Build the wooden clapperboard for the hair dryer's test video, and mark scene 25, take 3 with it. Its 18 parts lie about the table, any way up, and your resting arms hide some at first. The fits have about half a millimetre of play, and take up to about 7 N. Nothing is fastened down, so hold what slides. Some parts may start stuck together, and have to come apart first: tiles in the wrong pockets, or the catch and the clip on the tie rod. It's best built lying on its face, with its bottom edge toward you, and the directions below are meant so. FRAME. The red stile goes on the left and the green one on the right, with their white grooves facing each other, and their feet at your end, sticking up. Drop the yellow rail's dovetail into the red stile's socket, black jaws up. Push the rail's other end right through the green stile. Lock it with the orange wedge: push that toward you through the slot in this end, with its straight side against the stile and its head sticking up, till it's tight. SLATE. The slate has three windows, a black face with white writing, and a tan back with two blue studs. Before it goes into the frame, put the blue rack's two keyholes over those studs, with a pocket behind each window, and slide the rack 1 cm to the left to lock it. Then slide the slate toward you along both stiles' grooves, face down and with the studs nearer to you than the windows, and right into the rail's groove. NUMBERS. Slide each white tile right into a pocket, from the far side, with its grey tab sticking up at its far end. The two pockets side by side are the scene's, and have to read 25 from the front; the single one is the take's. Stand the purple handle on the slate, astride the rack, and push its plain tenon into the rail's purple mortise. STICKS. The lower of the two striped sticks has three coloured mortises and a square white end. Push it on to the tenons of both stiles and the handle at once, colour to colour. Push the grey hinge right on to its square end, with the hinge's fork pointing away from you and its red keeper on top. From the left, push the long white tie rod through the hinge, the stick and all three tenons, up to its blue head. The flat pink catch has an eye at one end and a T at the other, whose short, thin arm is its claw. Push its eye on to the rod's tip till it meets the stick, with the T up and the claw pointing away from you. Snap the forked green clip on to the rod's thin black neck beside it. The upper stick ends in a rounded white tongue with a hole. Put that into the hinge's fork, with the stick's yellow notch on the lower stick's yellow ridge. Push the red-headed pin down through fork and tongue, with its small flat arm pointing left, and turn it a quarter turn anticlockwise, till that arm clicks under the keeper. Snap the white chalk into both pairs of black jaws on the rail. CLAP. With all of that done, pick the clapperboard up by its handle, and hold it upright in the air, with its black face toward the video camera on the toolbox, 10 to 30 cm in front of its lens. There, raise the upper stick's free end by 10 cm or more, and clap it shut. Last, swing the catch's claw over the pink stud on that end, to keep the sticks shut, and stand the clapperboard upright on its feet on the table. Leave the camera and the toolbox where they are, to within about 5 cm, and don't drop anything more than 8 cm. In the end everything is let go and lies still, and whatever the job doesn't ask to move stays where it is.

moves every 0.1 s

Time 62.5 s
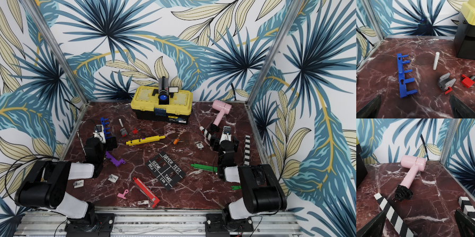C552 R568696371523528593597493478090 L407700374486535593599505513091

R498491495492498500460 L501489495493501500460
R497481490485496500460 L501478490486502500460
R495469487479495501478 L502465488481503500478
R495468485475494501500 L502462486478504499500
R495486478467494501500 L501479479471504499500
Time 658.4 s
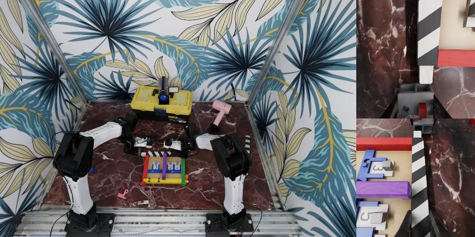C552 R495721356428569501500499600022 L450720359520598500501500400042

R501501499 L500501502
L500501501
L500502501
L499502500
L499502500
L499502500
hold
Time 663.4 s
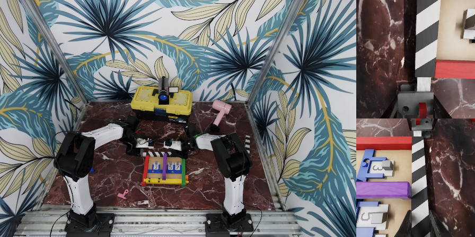C552 R496721356429571501501500600022 L454722358525597500502499400042

hold
hold
L503499501
L507499501
L509499501500500499490
L512499501
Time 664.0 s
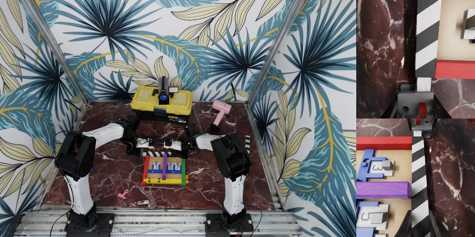C552 R496721356429571501501500600022 L454722358524597499502498400042

L513500500
L516500500500500497490
L519500500500500496490
L519500499500501495490
L519500499500501495490
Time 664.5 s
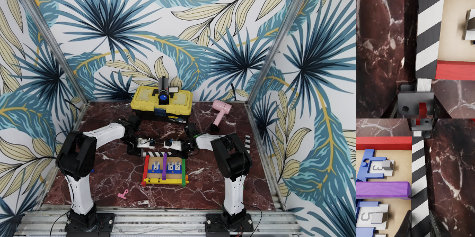C552 R496721356429571501501500600022 L454722358521598499504498400042

L519500499500501494490
L519500499500502494490
L519500499500502494490
L519500499500502494490
L518500499500502494490
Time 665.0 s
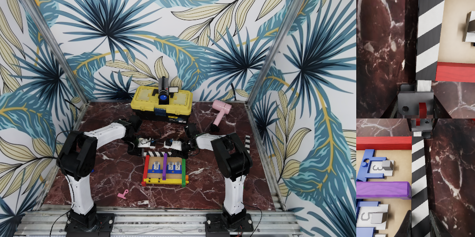C552 R496721356429571501501500600022 L455722358521598499504499400042

L515500499500502494490
L512500498500501494490
R499500502 L511500498499501494490
R498500502 L510500498499501495490
R498500501 L510500498500501495490
R498500501 L510500498500501495490
R498500501 L510500498500502495490
R498500501 L509500498500502495490
R497500501 L509500498499502495490
R497500501 L509500498500502495490
R497500501 L509500498500502495490
R497500501 L509500498500502495490
R497500501 L509500498499502495490
R497500501 L512500499500502495490
R497500502 L515500500500503494490
R497500502 L515500500500503497490
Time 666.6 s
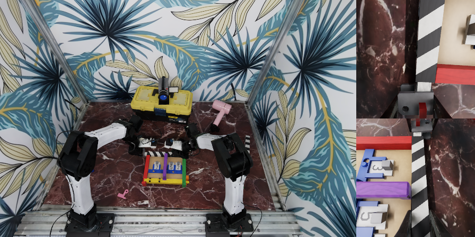C552 R497721356429571501502500600022 L456722358522598500504499400042

R497500502 L515500500500503499490
R497500501 L514500499500501498490
R495500501 L512500499501500497490
R494500501 L511500498501499495490
R494500501 L511500498501498495490
R494500501 L511500498501499494490
R494500501 L511500498501499492490
R494500501 L511500498501499491490
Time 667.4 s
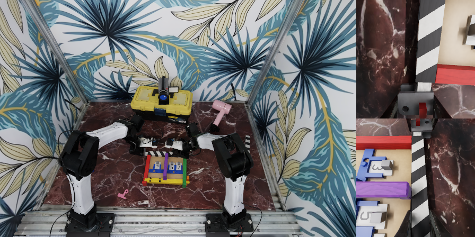C552 R498721356430571501502500600022 L457722358521598500504499400042

R494500501 L511501498500500490490
R494500500 L511500498500501490490
R494500501 L511500498500503491490
R494500501 L511501498500504491490
R494500500 L511500498500505492490
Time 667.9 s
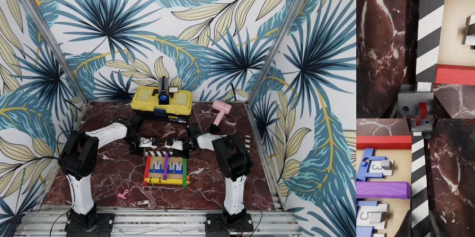C552 R498721356430571502502500600022 L457722358523597500503499400042

R494500500 L511500498500505493490
R494500500 L511500498500505495490
R494500500 L510500498500505496490
R494500500 L510500498500505498490
R494500500 L509500498500503499490
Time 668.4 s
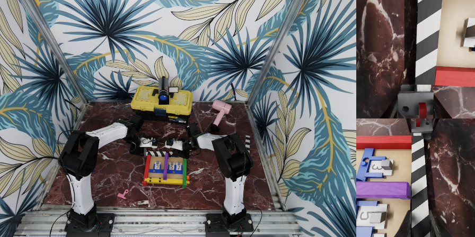C552 R498721356430571502502500600022 L458722358524597499501499400042

R494500500 L508500498
R494500500 L506500498500501500490
R494500500 L504500498500499501490
R494500500 L504500498500498500490
R494500501 L503500498500497499490
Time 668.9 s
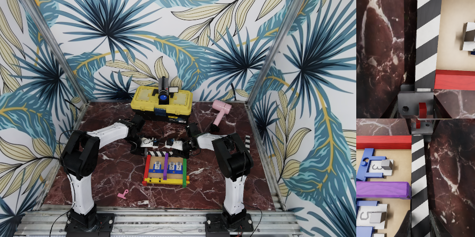C552 R498721356430571502502500600022 L459722358524597499501499400042

R494500500 L503500498500497499490
R494500500 L503500498500496498490
R494500500 L503500498500498497490
R494500500 L503500498500500497490
R494500500 L503500498500500497490
R494500500 L503500498500500497490
R494500500 L503500498500500497490
R494500500 L503500498500500497490
R494500500 L503500498500500497490
R494500500 L503500498500500497490
R494500500 L503500498500500497490
R494500500 L503500498500500497490
R494500501 L503500498500500497490
R494500500 L503500498500500497490
R494500500 L503500498500500497490
R494500500 L503500498500500497490
R494500500 L503500498500500497490
R494500500 L506500498500500497490
R494500501 L509500499500500497490
R494500500 L512500500499500497490
R494500500 L512500500499500499490
R494500500 L512500500500500501490
R493500500 L510500499500498500490
R492500500 L509500498500497499490
R491500500 L508500498500496498490
R491500500 L508500498500495497490
R491500500 L508500498500495496490
R491500500 L508500498500496495490
R491500500 L508500498500496493490
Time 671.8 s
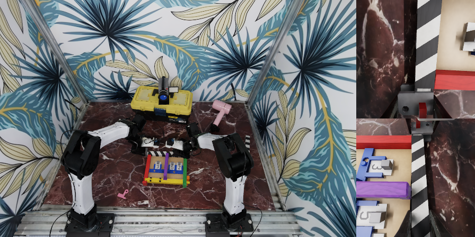C552 R499721356430572502503500600022 L460722359523597499501499400042

R491500500 L508500498500497492490
R491500500 L509500498500498492490
R491500500 L509500498499499493490
R491500500 L509500498499501493490
R491500500 L509500498499502493490
R491500500 L509500498499502494490
R491500500 L509500498499503496490
R491500500 L509500498500503497490
R491500500 L509500498500503498490
R491500500 L509500498500502499490
R491500500 L509500498500501499490
R491500500 L509500498500500500490
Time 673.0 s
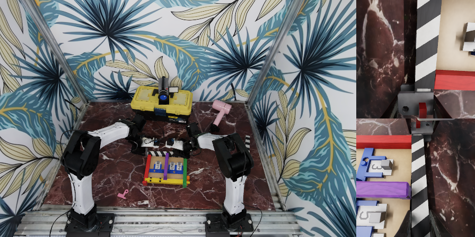C552 R499721356430572502503500600022 L460722359523597499501499400042

R491500500 L509500498500499500490
R491500500 L508500498500498499490
R491500500 L508500498500497499490
R491500500500499503490 L508500498500496498490
R491500500500499503490 L508500498500495497490
R491500500 L508500498500497496490
R491500500500499503490 L508500498500499496490
R491500500500498503490 L508500498500499496490
R491500500500499503490 L508500498500499496490
R491500500500499503490 L508500498500499496490
R491500500 L508500498500499496490
R491500500500498503490 L508500498500499496490
R491500500500499503490 L508500498500499496490
R491500500500499503490 L508500498500499496490
R491500500500499503490 L508500498500499496490
R491500500500499503490 L508500498500499496490
R491500500500499503490 L509500498500499496490
R491500500500499503490 L508500498500499496490
R491500500500499503490 L508500498500499496490
R491500500500499503490 L508500498500499496490
R491500500500498503490 L499483499500499496490
R491500500500498503490 L489467500500499496490
R491500500500499503490 L475457500500499496490
R491500500500499503490 L461447502500499496490
R492501500 L457461501501499497490
R495502502 L455475502503499499490
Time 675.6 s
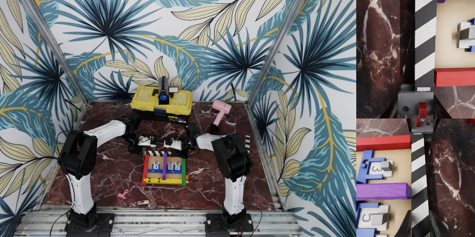C552 R495720355428569501503502600022 L457718358527596495498495400042

R500505501 L456487502504498500490
R503506500502498498490 L459491501504497502490
R503506500502498499490 L465494501503497504490
R504505500 L469495501503496507490
R504504500 L472497501502496508490
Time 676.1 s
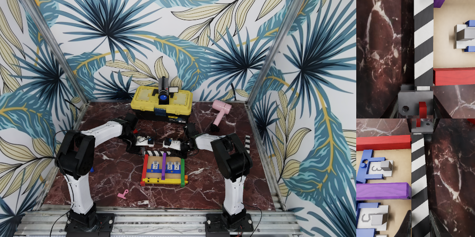C552 R495720356429570502503500600021 L456719359534594496497497400042

R503504500 L472496501502496508490
R503503500 L474497501502496508490
R502503500 L476498501502496508490
R502503499 L478500500501496509490
R500502499 L479501500501496509490
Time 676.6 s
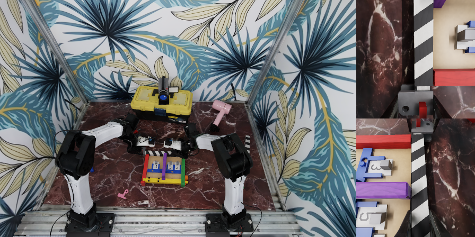C552 R496720356429571503503499600021 L457720359534594497497498400042

R499502498 L480502499501496509490
R499502498 L479502500501496509490
R499502498 L478502500500496509490
R499502498 L478502500501496508490
R499502498 L478502500501497508490
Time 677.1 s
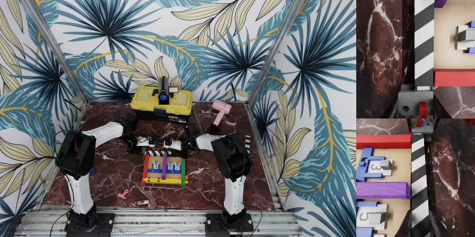C552 R496720356429571502502499600021 L457720359534594497498498400042

R499502498 L478502500501497508490
R499502498 L478502500501497508490
R499502498 L478502500501497508490
R499502498 L481502499501498508490
R499502498 L482501500501498508490
R499501499 L482500501501498508490
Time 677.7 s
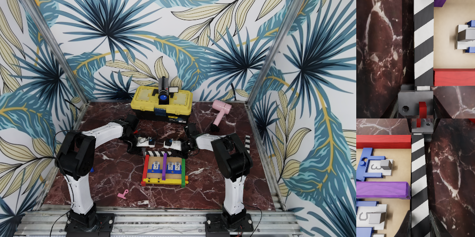C552 R496721356429571502502498600021 L457720358533594498498498400042

R499501499 L483500501501498507490
R499501499 L485500501501498506490
R498501499 L491500501500499504490
R498501499 L494500501
R498501499 L503499502
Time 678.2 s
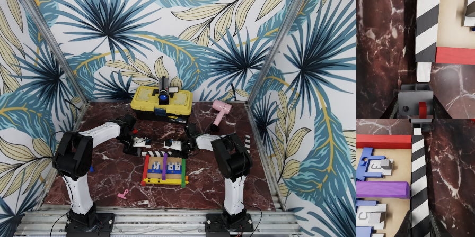C552 R496721356430571503501498600022 L450721358525597498502497400042

R498500498498499502490 L510499502501502497490
R498500498498499502490 L512499503501502496490
R497500499498499502490 L510499504502501496490
R497500499497500502490 L509499503501501496490
R497500499497500502490 L508499503501501497490
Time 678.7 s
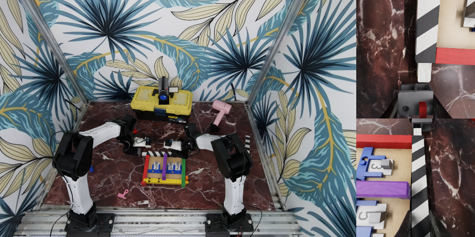C552 R496721356430572502501498600022 L451721358526597498502498400042

R497500499497500502490 L506499502
R497500499497500502490 L504500502
R497500499497500502490 L502501501
R497500499497500502490
R497500499497500502490 L499502500
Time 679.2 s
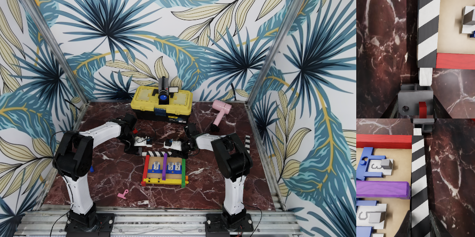C552 R496721356430572502501498600022 L452720359527596499501499400042

R497500499497500502490 L499502499
R497500499497500502490 L499502499
R497500499497500502490 L499502499
R497500499497500502490 L499502499
R497500499497500502490 L499502499
R497500499497500502490 L499502499
R497500499497500502490 L499502499
R497500499497500502490 L500503498499500498490
R497500499497500502490 L500504498499500496490
R497500499497500502490 L500504497499500495490
R497500499497500502490 L501506494499500494490
R497500499497500502490 L501505494499500494490
R497500499497500502490 L501503495499501496490
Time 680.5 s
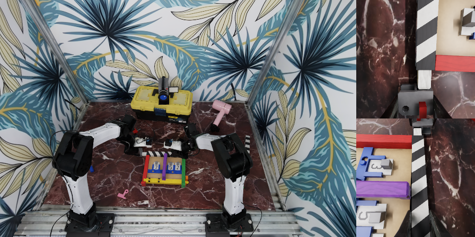C552 R496721356430572502501498600021 L453721358531595499501498400042

R497500499497500502490 L501500497500501497490
R497500499497500502490 L499500498
R497500499497500502490 L499500497
R497500499497500502490 L499500497
R497500499497500502490 L498499498
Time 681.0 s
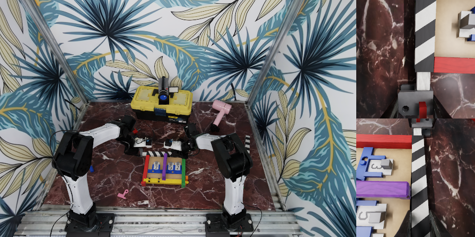C552 R496721356430572502501498600021 L453722358534594498501498400042

R497500499497500502490 L498499498
R497500499497500502490 L498499498
R497500499497500502490 L498499498
R497500499497500502490 L499499499
R497500499497500502490
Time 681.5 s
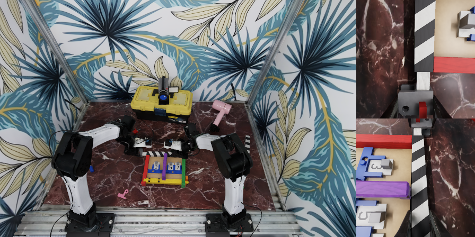C552 R496721356430572502501498600021 L453722358534594499501498400042

R497500499497500502490
R497500499497500502490 L501499500
R497500499497500502490 L503499500
R497500499497500502490 L505499500500499502490
R497500499497500502490 L506499500
R497500499497500502490 L504499501
R497500499497500502490 L504499501
R497500499497500502490 L504499501
R497500499497500502490 L504499501
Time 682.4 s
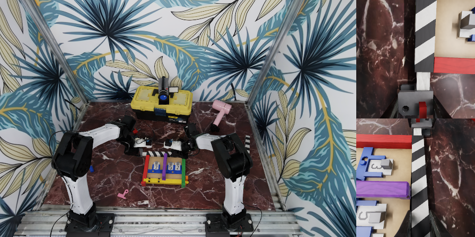C552 R496721356430572502501498600021 L453722358533594499502499400042

R497500499497500502490 L504499501
R497500499497500502490 L503499501
R497500499497500502490 L503499501
R497500499497500502490 L502499501
R497500499497500502490 L502499501
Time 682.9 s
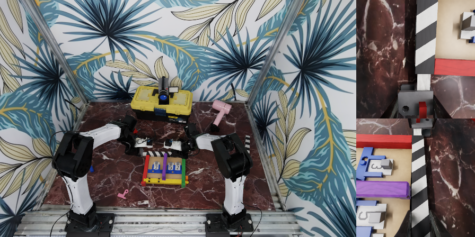C552 R496721356430572502501498600021 L454721358532595500502499400042

R497500499497500502490 L502499501
R497500499497500502490 L502499501
R497500499497500502490 L502500501
R497500499497500502490 L502500501
R497500499497500502490 L502500502
R497500499497500502490 L502500501
R497500499497500502490 L502500501
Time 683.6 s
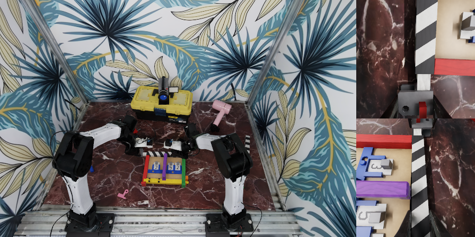C552 R496721356430571502501498600021 L454721358531595499502498400042

R497500499497500502490 L501500501
R497500499497500502490
R497500499497500502490 L505500500
R497500499497500502490 L508500500
R497500499497500502490 L508500500
R497500499497500502490 L510500500
R496500499497500502490 L512500500
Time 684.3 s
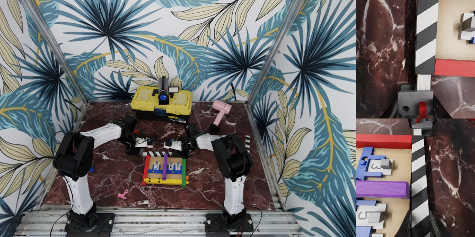C552 R497721356430572502501498600022 L454721358531595499503498400042

R496500499497500502490 L513500500
R495500499498500502490 L515500499
R494500499498500502490 L517500499
R494500499498500502490 L517500499
R494500499498500502490 L516500499
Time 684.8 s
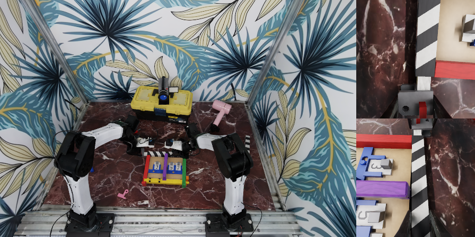C552 R497721356430572502501498600022 L455721358529596499504498400042

R494500499498500502490 L515500499500501496490
R493500498498500502490 L515500499500501496490
R493500498498500502490 L515500498500502496490
R493500499498500502490 L515500498500502496490
R493500499 L514500498500502496490
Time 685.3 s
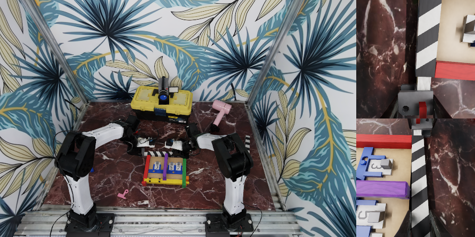C552 R498721356430572502501499600021 L456721358529596499504498400042

R493500498 L514500498500502496490
R492500498 L513500498500502496490
R492500498 L513500498500502496490
R492500498 L513500498500502495490
R492500499 L513500498500502495490
R492500498 L513500498500502495490
R492500498 L513500498500502495490
R492500499 L513500498500502495490
R492500499 L513500498500502495490
R492500499 L513500498500502495490
R492500498 L516500499500503494490
R492500498 L519501500500504492490
R492500498 L519501500500505491490
R492500498 L519501500501505494490
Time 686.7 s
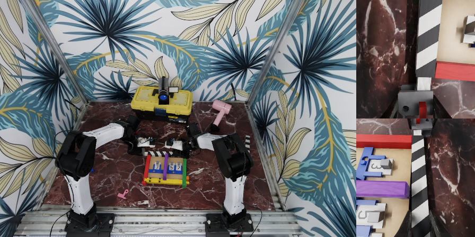C552 R498721356430572502501499600021 L456721358528596499505498400042

R492500499 L519501499501504496490
R492500499 L518501499501503495490
R492500499 L517501499500502494490
R492500499 L515501498500500493490
R491500499 L515501498500500492490
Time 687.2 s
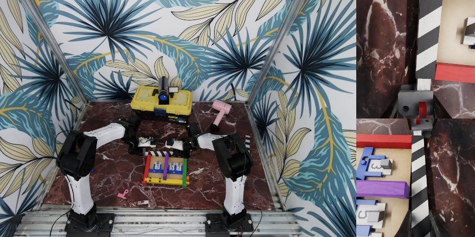C552 R498721356430572502502499600021 L457721359528596500504498400042

R491500499 L515501498500500491490
R491500499 L514501498500501490490
R491500499 L514501498500502489490
R491500499 L514501498500502488490
R491500499 L515501498500503488490
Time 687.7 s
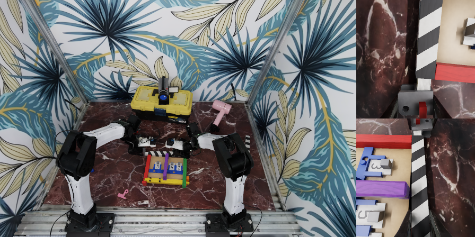C552 R498721356430572502502499600021 L457721359529596500505498400042

R491500499 L515501498500505489490
R491500499 L515501498501506489490
R491500499 L515501498500507490490
R491500499 L514501498500506491490
R491500499 L512501497500505494490
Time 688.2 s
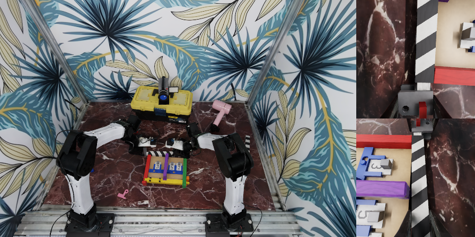C552 R498721356430572502502499600021 L459722359533594499501498400042

R491500499 L509501497500505497490
R491500499 L507500498500504499490
R491500499 L503500498
R491500499 L499500498499500502490
R491500499 L499500498500499502490
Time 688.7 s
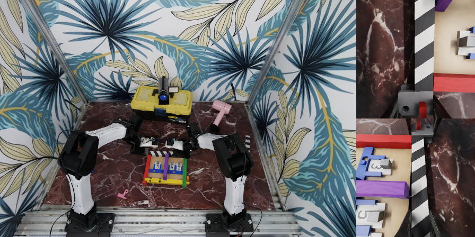C552 R498721356430572502502499600021 L461722359535594498499498400042

R491500499 L499500498500498503490
R491500499 L499500498500497502490
R491500499 L499500498500497501490
R491500499 L499500498500496500490
R491500499 L499500498500495499490
R491500499 L499500498500498499490
R491500499 L499500498500500498490
R491500499 L499501498
R491500499 L499500498
R491500499 L499500498
R491500499 L499500498
R491500499 L499501498
R491500499 L499500498
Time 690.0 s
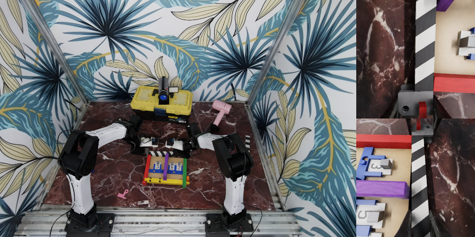C552 R498721356430572502502499600021 L461722359535594498500498400042

R491500499 L499501498
R491500499 L499500498
R491500499 L499500498
R491500499 L499501498
R491500499 L499501498
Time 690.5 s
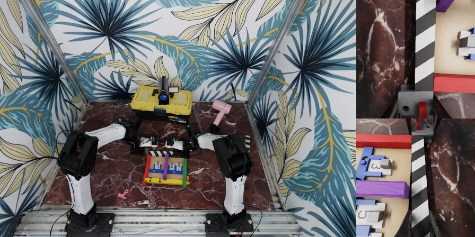C552 R498721356430572502502499600021 L461722359536593499500499400042

R491500499 L499501498
R491500499 L500501498
R491500499 L499501499
R491500499
R491500499
R491500499
R491500499 L499500499500500500540
R491500499 L499500499500500500540
R491500499 L496499501500499502526
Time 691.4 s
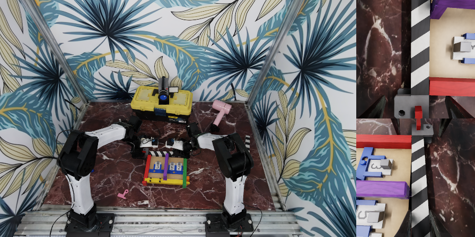C552 R498721356430572502502499600021 L463721357539592497499497400080

R491500499 L492498504502499504500
R491500499 L491493504502499504500
R491500499 L489489504502499504500
R491500499 L486482504502499504500
R491500499 L484475505502499504500
R491500499 L483468507503499505500
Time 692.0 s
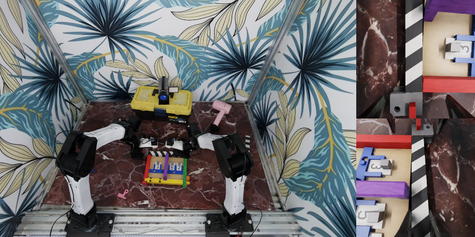C552 R498721356430572502502499600021 L463719356540591495499495400081

R491500499 L480466510504499505500
R491500499 L480474509504499505500
R491500499 L482484507504499506500
R491500499 L485492505503499506500
R491500499 L487494506503499506500
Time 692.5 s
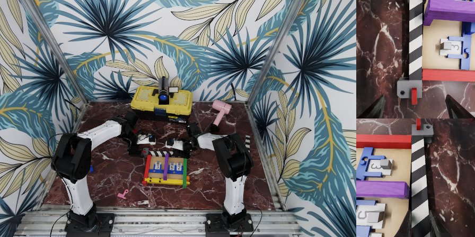C552 R498721356430572502502499600021 L461713357541591495499495400081

R491500499 L487494508504499506500
R491500499 L487494508504499506500
R491500499 L488494509504499506500
R491500499 L490495508504499505500
R491500499 L493497505503500504500
